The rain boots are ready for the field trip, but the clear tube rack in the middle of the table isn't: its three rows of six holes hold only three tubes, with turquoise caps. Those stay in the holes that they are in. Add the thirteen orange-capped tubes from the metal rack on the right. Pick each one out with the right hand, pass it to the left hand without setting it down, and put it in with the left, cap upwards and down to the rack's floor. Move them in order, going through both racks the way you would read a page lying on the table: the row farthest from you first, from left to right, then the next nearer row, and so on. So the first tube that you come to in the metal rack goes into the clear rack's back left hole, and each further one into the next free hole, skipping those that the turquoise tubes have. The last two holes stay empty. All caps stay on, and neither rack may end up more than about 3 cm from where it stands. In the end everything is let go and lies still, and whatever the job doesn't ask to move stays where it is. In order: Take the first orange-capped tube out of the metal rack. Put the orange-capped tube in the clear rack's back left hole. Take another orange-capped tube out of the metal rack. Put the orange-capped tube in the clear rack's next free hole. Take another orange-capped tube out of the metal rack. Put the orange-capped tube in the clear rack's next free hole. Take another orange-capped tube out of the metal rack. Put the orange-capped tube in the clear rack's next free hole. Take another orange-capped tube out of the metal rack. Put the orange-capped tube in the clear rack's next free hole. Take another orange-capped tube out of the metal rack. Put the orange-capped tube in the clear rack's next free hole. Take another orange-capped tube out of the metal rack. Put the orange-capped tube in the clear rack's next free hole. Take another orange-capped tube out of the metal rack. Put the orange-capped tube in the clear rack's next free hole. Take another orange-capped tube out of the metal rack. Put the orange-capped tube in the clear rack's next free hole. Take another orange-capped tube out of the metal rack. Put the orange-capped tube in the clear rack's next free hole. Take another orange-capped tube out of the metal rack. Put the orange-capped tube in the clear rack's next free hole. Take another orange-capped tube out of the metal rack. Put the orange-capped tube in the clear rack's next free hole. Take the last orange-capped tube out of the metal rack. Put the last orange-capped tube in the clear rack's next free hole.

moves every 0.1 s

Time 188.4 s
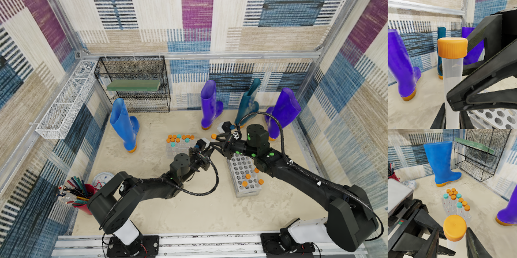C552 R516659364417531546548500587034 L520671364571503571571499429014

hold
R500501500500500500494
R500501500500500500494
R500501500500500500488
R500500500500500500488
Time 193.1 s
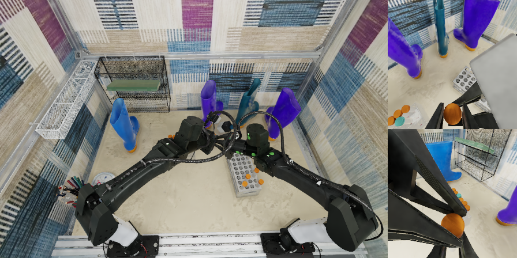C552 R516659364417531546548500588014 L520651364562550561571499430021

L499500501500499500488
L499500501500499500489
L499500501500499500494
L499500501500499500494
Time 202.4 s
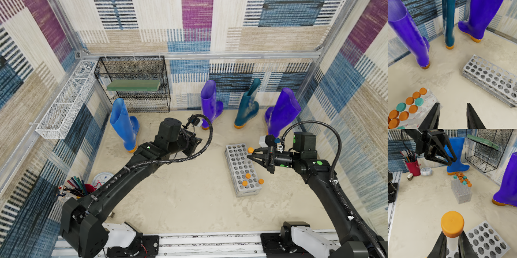C552 R547658346412533534535499593014 L505655363562552559570500428032

R436496552501517504500 L519462475500496498500
R436494553503518504500 L518466479500496498500
R445491547505516504500 L514476490501496497500
R454483543508515505500 L512486498501496497500
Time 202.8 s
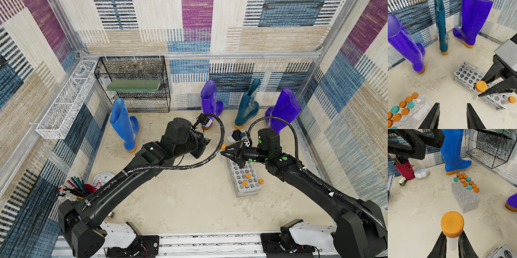C552 R524665355415539535540506591014 L511646356562550560570500428032

R470475536510513506500 L511497507500497498500
R478473529510510506500 L512500511500497498500
R489475521509507505500 L515497513501498497500
R495476517508506505500 L516494514503499496500
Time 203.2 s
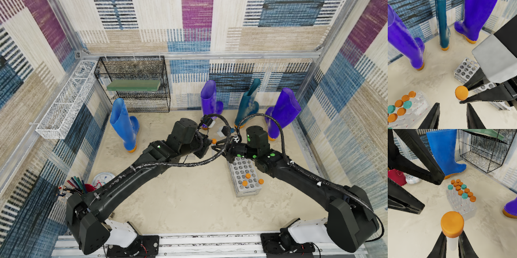C552 R517664361417537541545504589014 L514652359559554559571500430032

R499478513508505504500 L517490514504499495500
R499479511508504504500 L517489514504499494500
R499479510508503504500 L515488512504499494500
R499479509508503504500 L514486510504499494500
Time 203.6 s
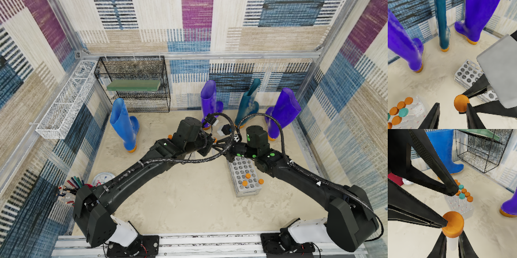C552 R518664362418537543548504588014 L517654363559554560571500430032

R498479507507502505500 L511486507504499495500
R498480506507501505500 L509488504503499496500
R498484504505500504500 L506491502502499497500
R498487502504500503500 L505494500
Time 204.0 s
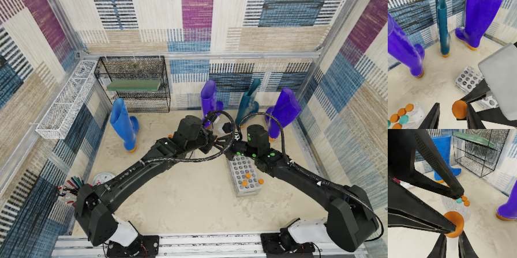C552 R518661364418534546549502587014 L518651365561550562571500430032

R498490501503500502500 L505497499
R499492500 L504499498
R499494500 L504500498
R499496499 L503502498
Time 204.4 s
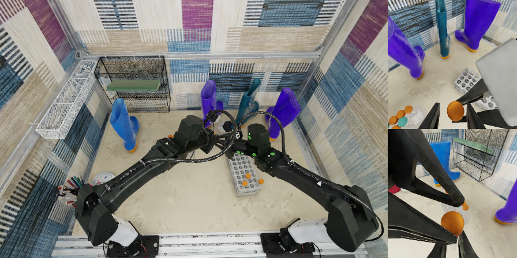C552 R517658365417530547549500587014 L519650364561549562572500430031

L501502500
R501506497
R502506497
R502506497
R502506497
R502506497
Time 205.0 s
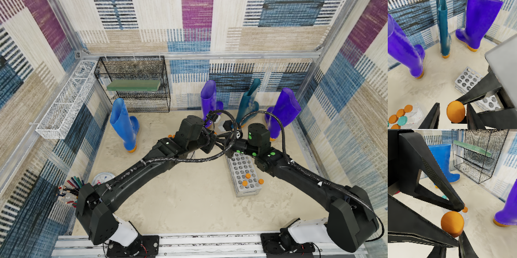C552 R517657365417530547549499587014 L519651365560550563572500431031

R501507498
R501507498
R501507499
R501507499
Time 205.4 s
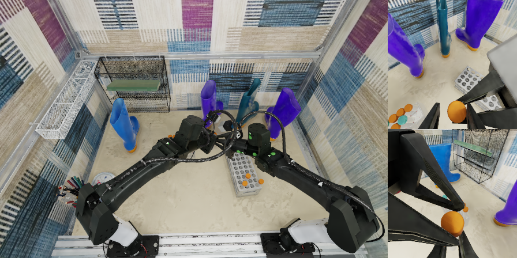C552 R517658364417530547549499587014 L519651364560550562572500431031

R501506499
R501505499 L500498500
R501504500 L501497500
R501504500 L500496500
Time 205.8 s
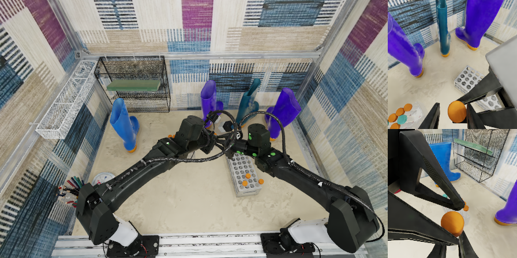C552 R517658364417531547549500587014 L519651364560551562572499431031

R501503500 L500497500
R500502500 L500497500
L500497500
L500497501
L500497501
L500497501501500499494
